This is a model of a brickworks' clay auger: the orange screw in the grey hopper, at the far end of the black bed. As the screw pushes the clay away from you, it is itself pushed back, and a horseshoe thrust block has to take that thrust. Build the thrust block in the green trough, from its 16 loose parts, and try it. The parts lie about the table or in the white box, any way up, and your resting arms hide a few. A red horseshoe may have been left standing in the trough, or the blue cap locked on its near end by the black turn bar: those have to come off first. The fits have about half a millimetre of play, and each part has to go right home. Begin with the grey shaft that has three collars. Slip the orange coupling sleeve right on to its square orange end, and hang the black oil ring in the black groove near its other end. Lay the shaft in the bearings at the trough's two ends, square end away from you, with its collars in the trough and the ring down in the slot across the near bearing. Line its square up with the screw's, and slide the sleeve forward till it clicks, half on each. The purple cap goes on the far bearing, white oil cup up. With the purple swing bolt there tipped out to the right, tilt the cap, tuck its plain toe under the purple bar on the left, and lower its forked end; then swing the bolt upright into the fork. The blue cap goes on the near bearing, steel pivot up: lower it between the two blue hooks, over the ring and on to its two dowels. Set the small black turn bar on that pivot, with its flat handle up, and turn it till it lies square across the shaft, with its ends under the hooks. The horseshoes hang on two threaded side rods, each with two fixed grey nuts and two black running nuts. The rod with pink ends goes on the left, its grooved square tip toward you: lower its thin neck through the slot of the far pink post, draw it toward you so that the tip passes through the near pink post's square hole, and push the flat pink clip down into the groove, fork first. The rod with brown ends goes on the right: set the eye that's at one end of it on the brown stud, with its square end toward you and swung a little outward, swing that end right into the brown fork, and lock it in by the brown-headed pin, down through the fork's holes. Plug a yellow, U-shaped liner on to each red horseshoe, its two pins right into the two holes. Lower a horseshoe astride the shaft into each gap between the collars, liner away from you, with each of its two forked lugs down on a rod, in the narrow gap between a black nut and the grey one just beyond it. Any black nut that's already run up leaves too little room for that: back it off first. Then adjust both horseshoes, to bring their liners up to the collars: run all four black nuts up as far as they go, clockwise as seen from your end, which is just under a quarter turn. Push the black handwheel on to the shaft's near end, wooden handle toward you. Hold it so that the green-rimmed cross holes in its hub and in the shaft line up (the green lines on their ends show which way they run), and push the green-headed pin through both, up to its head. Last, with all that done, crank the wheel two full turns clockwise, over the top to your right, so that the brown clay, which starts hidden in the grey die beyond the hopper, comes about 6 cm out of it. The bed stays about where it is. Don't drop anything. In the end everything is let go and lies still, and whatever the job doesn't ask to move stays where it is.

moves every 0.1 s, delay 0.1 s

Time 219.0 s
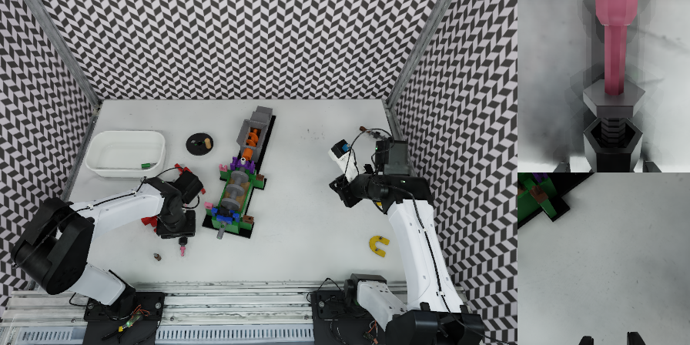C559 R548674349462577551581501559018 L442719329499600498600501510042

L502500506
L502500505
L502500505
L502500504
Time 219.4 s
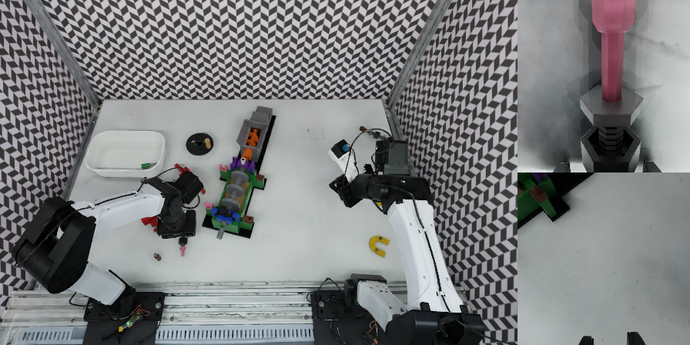C559 R548674349462577551581501559018 L443719330500600499600501510042

L501500504
L500500503
hold
hold
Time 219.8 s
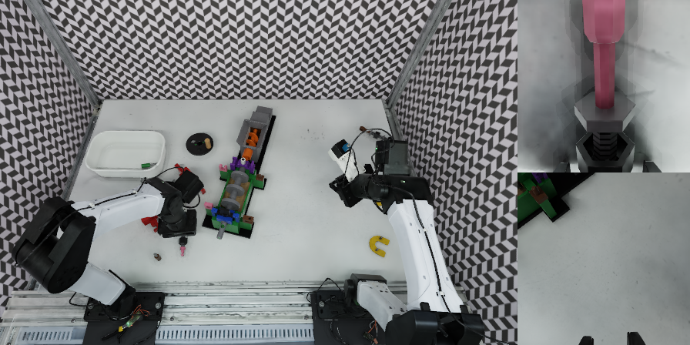C559 R548674350462577551581501559018 L443719331500600500600500509042

hold
L500500500500500501460
L500500500499500500460
L500500499499500500478
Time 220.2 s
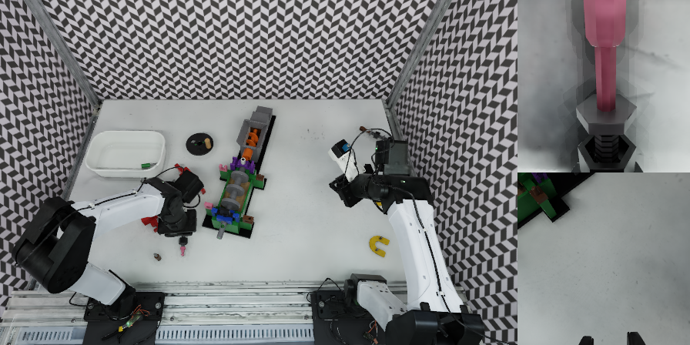C559 R548674350462577551581501559018 L443719331499600500600501509023

L500499499499500500478
L500499499499500500478
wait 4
R486500502505500503500 L501484500501499499490
R471501504511500505500 L502470502
R474502503510500505500 L503471503503499498490
R474502504509502506500 L506462505504501497490
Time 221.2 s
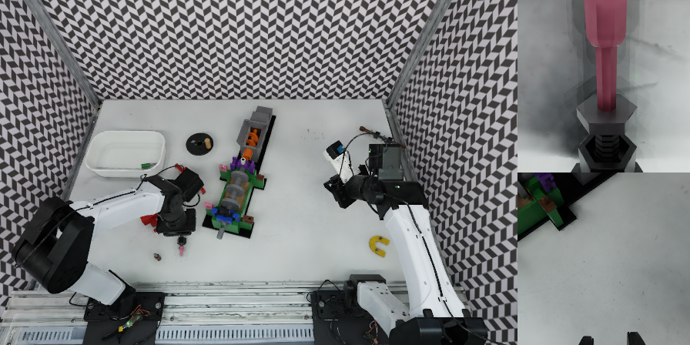C559 R540675348457572554578500562018 L443715331499600499600501508023

R474502509510504507500 L505458503503503498490
R476505506508503506500 L505462503502503499490
R474504505509503507500 L507460506501504499490
R474500509510504508500 L507459505499505501490
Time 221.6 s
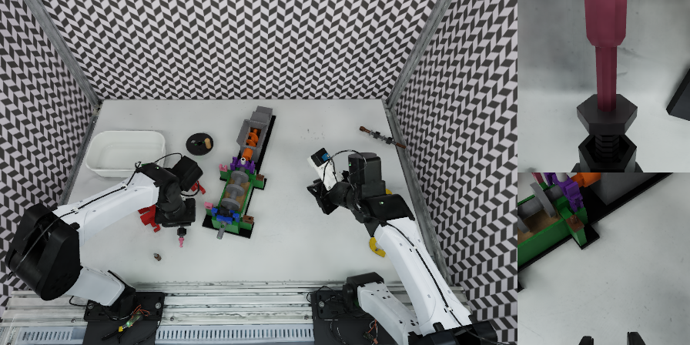C559 R531677349452565559578500562018 L445702334500600501600500507023

R476501508510503507500 L508462505498505501490
R475503508509503507500 L510464507498506501490
R476505510508504507500 L510466506497507502490
R474506509508504507500 L511465508498508501490
